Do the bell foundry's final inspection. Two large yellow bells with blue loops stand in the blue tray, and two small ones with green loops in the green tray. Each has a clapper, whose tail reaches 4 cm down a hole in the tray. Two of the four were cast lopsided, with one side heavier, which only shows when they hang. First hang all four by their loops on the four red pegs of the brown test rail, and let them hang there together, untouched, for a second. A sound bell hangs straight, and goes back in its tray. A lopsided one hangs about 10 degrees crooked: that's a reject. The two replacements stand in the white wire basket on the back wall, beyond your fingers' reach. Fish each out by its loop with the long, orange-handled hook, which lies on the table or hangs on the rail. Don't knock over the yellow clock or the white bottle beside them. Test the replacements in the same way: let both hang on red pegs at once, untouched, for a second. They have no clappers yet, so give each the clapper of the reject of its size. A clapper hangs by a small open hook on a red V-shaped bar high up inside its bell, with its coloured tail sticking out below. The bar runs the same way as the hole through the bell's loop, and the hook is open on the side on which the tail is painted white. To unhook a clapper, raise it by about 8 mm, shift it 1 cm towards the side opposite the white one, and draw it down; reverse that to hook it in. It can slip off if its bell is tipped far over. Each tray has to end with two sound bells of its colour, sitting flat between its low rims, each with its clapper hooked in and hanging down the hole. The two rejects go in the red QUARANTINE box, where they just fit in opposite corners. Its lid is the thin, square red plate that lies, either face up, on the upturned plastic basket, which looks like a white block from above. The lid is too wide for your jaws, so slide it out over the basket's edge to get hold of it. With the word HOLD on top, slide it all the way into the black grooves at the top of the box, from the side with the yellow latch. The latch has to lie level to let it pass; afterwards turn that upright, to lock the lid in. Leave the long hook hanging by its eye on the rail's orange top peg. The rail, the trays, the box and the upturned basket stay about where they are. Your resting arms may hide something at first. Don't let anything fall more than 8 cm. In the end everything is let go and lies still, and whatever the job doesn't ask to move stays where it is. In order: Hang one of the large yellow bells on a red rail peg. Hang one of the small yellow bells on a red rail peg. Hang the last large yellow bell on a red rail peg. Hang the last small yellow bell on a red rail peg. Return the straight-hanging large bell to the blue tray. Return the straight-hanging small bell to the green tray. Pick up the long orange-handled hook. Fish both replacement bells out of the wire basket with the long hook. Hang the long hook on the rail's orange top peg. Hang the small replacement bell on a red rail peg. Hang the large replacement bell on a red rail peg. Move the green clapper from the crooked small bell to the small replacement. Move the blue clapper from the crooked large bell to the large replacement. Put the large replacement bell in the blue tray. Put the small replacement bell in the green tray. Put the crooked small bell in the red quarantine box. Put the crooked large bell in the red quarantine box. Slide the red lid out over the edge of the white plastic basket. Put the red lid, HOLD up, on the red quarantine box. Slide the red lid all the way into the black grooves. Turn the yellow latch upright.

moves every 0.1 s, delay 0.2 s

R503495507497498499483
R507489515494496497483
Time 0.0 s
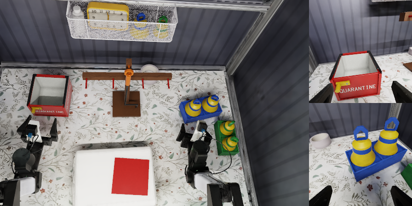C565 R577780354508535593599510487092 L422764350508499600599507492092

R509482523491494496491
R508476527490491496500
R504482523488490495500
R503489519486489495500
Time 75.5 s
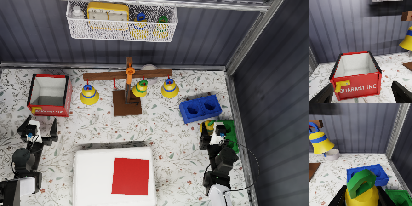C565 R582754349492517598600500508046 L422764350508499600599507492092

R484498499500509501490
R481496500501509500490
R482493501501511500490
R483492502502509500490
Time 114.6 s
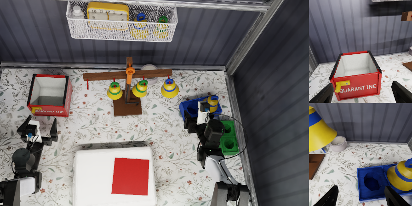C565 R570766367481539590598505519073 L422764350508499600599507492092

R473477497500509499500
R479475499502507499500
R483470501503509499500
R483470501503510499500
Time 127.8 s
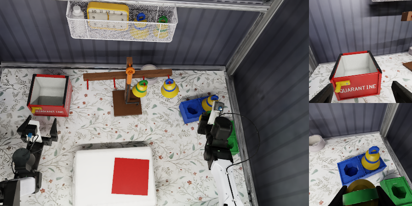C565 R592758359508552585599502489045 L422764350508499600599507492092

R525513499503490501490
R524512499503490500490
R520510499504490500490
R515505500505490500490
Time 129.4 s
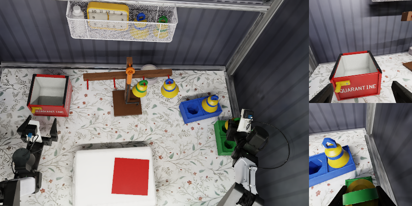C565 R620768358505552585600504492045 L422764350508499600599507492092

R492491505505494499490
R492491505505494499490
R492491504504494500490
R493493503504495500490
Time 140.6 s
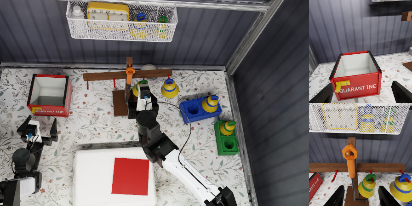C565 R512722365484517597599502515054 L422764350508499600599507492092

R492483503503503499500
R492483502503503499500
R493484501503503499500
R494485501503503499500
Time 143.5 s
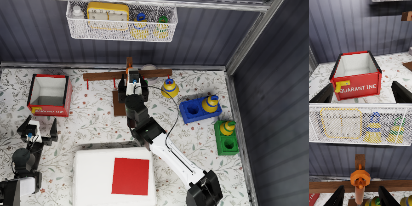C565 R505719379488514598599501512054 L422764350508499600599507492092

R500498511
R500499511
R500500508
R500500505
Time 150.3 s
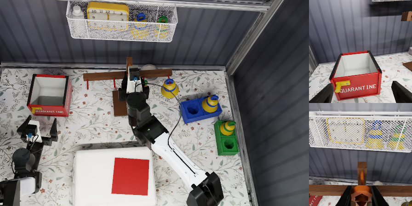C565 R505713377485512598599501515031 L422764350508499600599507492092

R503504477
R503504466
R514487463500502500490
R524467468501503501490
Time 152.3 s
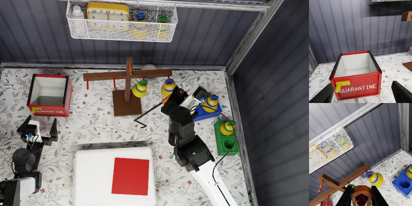C565 R549705355513528595583549474031 L422764350508499600599506492092

R532551491485514522490
R531551490485514522490
R531550490485513522490
R530549489485513523490
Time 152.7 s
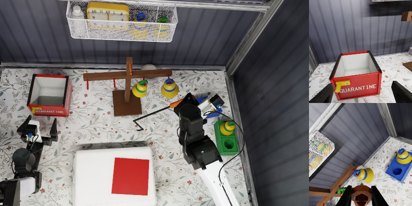C565 R561715354520541589565562457031 L422764350508499600599506492092

R530549489484513523490
R528549488484513523490
R527550488484513523490
R526552488484512524490
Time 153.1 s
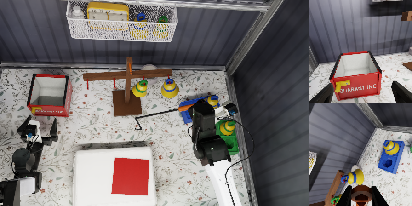C565 R573723353522553582544569443031 L422764350508499600599506492092

R526554488483512524490
R525555489483512524490
R524555489482512524490
R520558489481511525490
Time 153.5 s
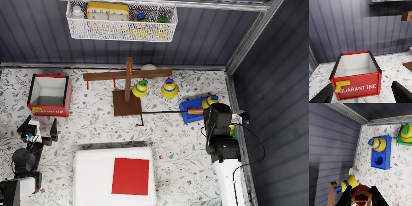C565 R585731350521564574519571432031 L422764350508499600599506492092

R516559489481511525490
R500561489479509524490
R486564489477507523490
R481553489480504518490
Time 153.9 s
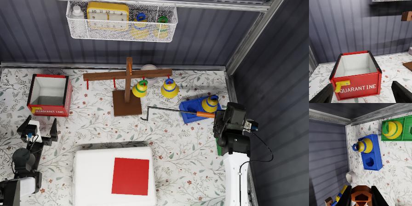C565 R594742349515576563495564424031 L422764350508499600599506492092

R473549489480502514490
R466546488479501511490
R460550488477500511490
R470544488480501508490
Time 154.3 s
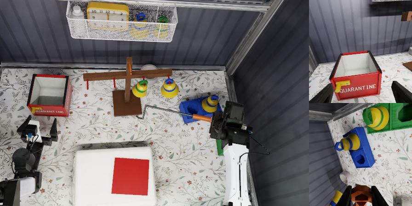C565 R587752349506584553487554417031 L422764350508499600599506492092

R472540487481501507490
R470537487481501506490
R463542487479500506490
R470537487480500505490
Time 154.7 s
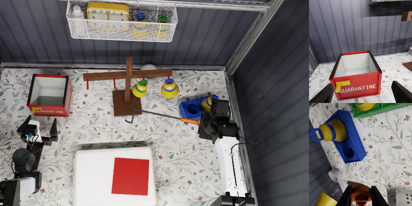C565 R578761349500590543485543411031 L422764350508499600599506492092

R471535487481501505490
R470533487481501505490
R464537487480500505490
R471534485481500504490
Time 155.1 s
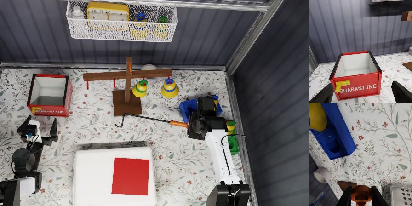C565 R568769349496594533486532406031 L422764350508499600599506492092

R472535483480500504490
R472535483480501503490
R465538484478500504490
R472534482480500503490
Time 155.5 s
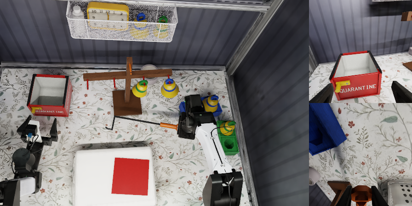C565 R559776349491597523487522403031 L422764350508499600599506492092

R480537481482500502490
R487538481484501501490
R489538481485501500490
R492541480485501500490
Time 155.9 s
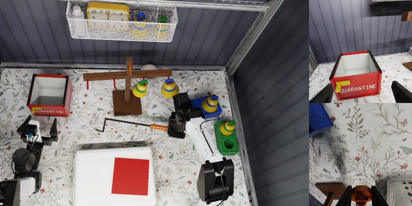C565 R551783349488598515488514402031 L422764350508499600599506492092

R495540478486501499490
R499538478487501499490
R500535479488501499490
R500530479488500499490
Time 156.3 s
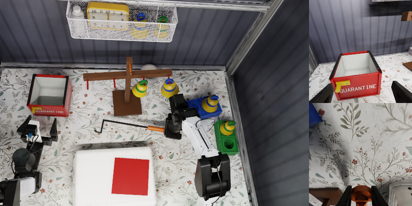C565 R549790349487598513488511401031 L422764350508499600599506492092

R500528479488500499490
R500528478488500498490
R501528476487500498490
R501529475486501498490
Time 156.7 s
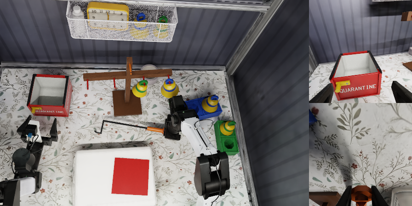C565 R548793350486598514488512402031 L422764350508499600599506492092

R501529476487500498490
R501528476487500498490
R501526475487500498490
R501523475487500498490
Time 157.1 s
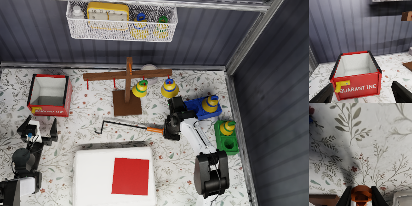C565 R548795350487598514488512402031 L422764350508499600599506492092

R501522475487500498490
R501522475486500498490
R501521474486500498490
R501519476488500498490
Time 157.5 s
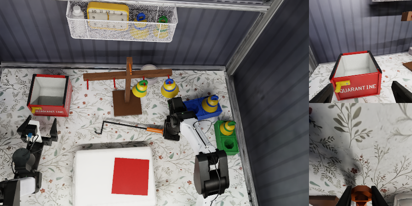C565 R548796350487598514488512402031 L422764350508499600599506492092

R501511480491501499490
R501503488494501499490
R501500496
hold
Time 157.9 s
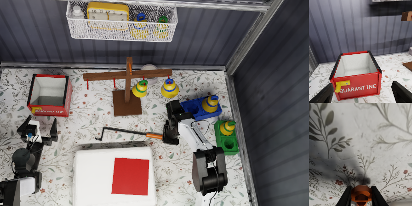C565 R549801344488599504488503401031 L422764350508499600599506492092

R500498502
R499497505
R499496505
R499497504
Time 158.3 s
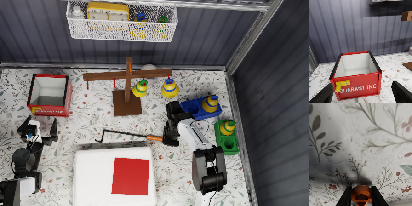C565 R549801343489599501487500401031 L422764350508499600599506492092

R500499502
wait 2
R500499501501500500524
R500499501501500500524
R500500501501500500521
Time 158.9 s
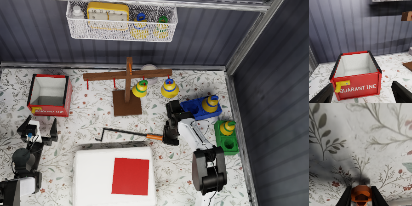C565 R549801344489599502487501401032 L422764350508499600599506492092

hold
hold
hold
R503487500
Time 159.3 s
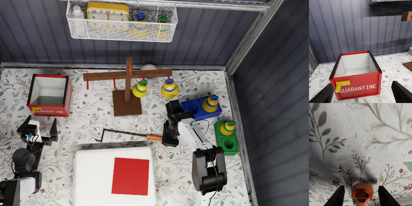C565 R548801344488599503487501401054 L422764350508499600599506492092

R505475499
R506457499
R507444498501499500500
R507450495501492502500
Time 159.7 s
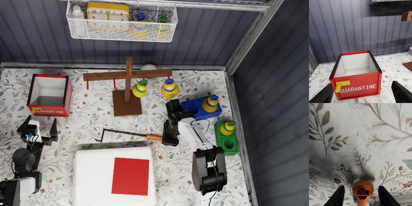C565 R548797345488599503487501401054 L422764350508499600599506492092

R508464491501484504500
R509484488499478505500
R507494489499474505500
R504496493501472506500
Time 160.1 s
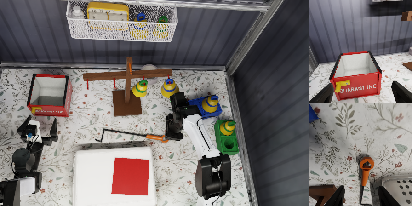C565 R549785346484599505496505400054 L422764350508499600599506492092

R502497495503471507500
R502497496504470507500
R503498496504470507500
R502499495504470507500
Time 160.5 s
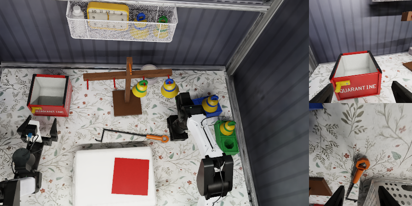C565 R551784345478597502521507403054 L422764350508499600599506492092

R502500496505470508500
R502501496506471508500
R502502496506471508500
R501503496507471508500
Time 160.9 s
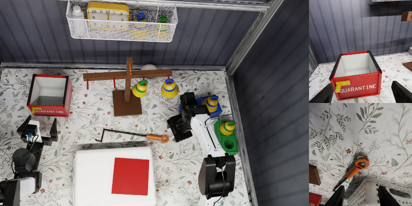C565 R552784345471596501546515412054 L422764350508499600599506492092

R501504495507471509500
R501505494507472509500
R501506494507472509500
R501507493508472509500
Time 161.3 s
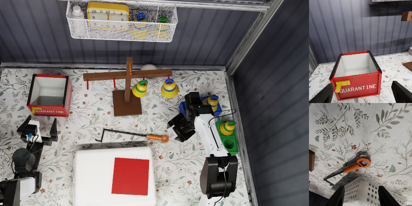C565 R553783345464593501565526429054 L422764350508499600599506492092

R500508494508472509500
R500508493509472509500
R500508494510472510500
R500508494511473510500
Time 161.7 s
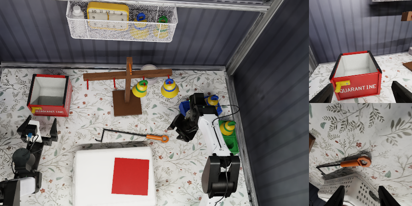C565 R554783345458591500578536450054 L422764350508499600599506492092

R500507495512474510500
R499507496513474510500
R499506497514474510500
R498506498515474510500
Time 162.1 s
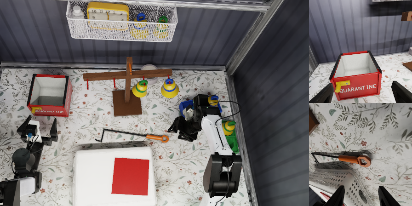C565 R555784344451587499585547474054 L422764350508499600599506492092

R499506498515475511500
R498506498515475511500
R499506498516476511500
R498506497517476511500
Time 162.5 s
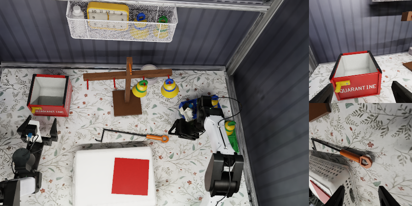C565 R555784345445584499584555501054 L422764350508499600599506492092

R498505497518477511500
R498504497519477510500
R498504498519478510500
R498504498520479510500
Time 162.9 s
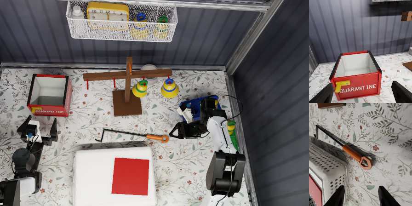C565 R556785345440580500577558528054 L422764350508499600599506492092

R498503499520479511500
R498503498521479511500
R498502499521479511500
R497503498522480511500
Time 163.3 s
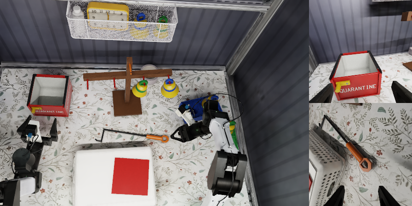C565 R557785345434575502565555553054 L422764350508499600599506492092

R497503498522481510500
R497503497522481510500
R498502498523482510500
R498502498524483510500
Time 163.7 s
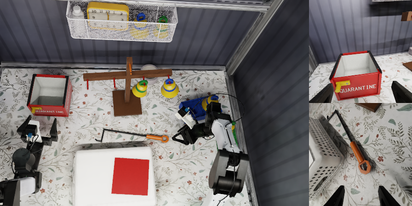C565 R557786345429571504550546574054 L422764350508499600599506492092

R498502497524484509500
R498501498524484509500
R498500499525484509500
R498499499526485509500
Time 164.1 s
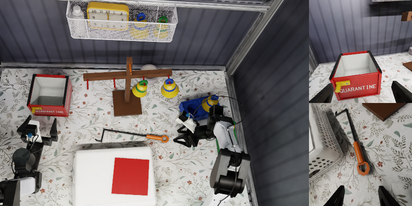C565 R558786345425566507535530589054 L422764350508499600599506492092

R498501498525485510500
R498501497522486509500
R498500498520488509500
R497500497513492508500
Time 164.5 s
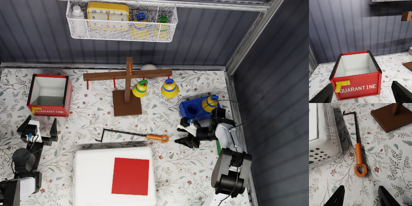C565 R558786345420560511520509598054 L422764350508499600599506492092

R497499497508495507500
R496500496503498506500
R497500496500499506500
R497501496499500506500
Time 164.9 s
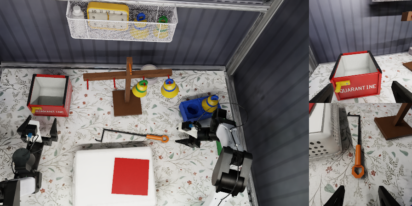C565 R558786346418557512512497599054 L422764350508499600599506492092

R497501496499500506500
R498501496498501505500
R499500496498501503500
R499499497
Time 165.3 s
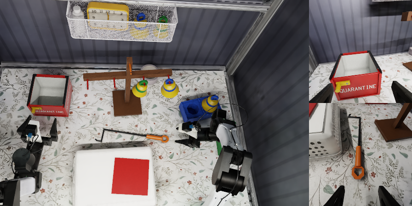C565 R558786346417554512512497599054 L422764350508499600599506492092

hold
hold
hold
hold
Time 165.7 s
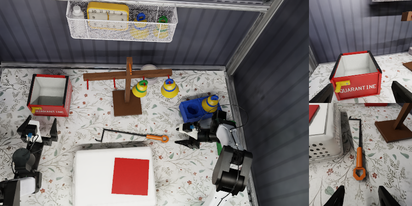C565 R557786345416552512512498599054 L422764350508499600599506492092

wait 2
R492507501
R483514501
R477521503
R475521507
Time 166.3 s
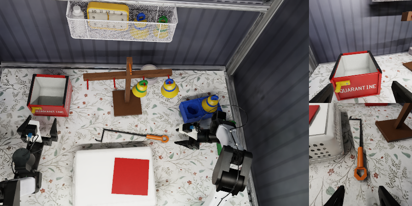C565 R556788344416552511513501599054 L422764350508499600599506492092

R482514511504501500500
R488513513504502500500
R490512513504502500500
R489513510503501500500
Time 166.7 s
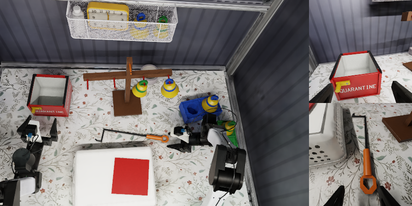C565 R549794343416553509512501599054 L422764350508499600599506492092

R489511508
R491509508
R492508508
R493509508
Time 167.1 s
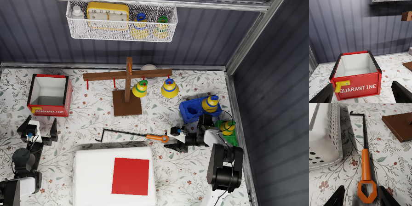C565 R546797343416553510512501599054 L422764350508499600599506492092

R492509507
R492509507
R493506506
R495504506
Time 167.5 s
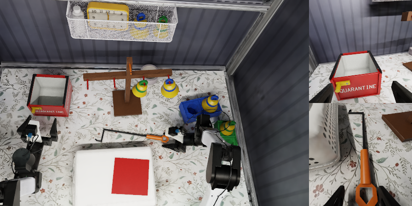C565 R545799344416553510513501599054 L422764350508499600599506492092

R497503505
R498502505
R498502504
R498502503
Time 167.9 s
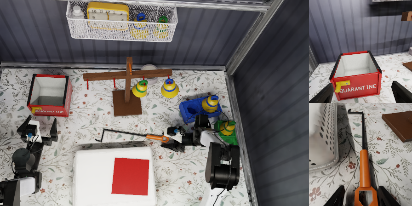C565 R544800345416553511513500599054 L422764350508499600599506492092

R499501502
hold
hold
hold
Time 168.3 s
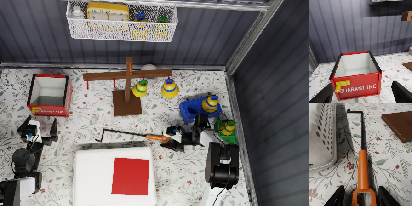C565 R544800345416553511513499599054 L422764350508499600599506492092

hold
R502501502
R503501503
R503501504
R503498504
R503496505501501500460
